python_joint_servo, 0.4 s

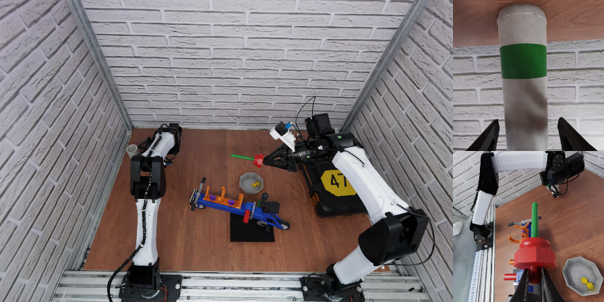R joints 14 93 94 -60 -57 -32, 324 -77 298, 6 88 -47, 90 -25 -35, 13. L joints -2 143 122 -66 -70 94, 494 449 110, 5 94 -34, -100 6 3, 61. Camera -115 66 891, 63 -1 -78, 1 -100 2
right.servo_j([0.248, 1.631, 1.644, -1.047, -1.001, -0.557])
right.gripper.move(0.013)
left.servo_j([-0.030, 2.499, 2.134, -1.156, -1.227, 1.645])
left.gripper.move(0.061)

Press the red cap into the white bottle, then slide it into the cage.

right.gripper.move(0.000)
left.servo_j([-0.003, 2.502, 2.143, -1.108, -1.209, 1.678])
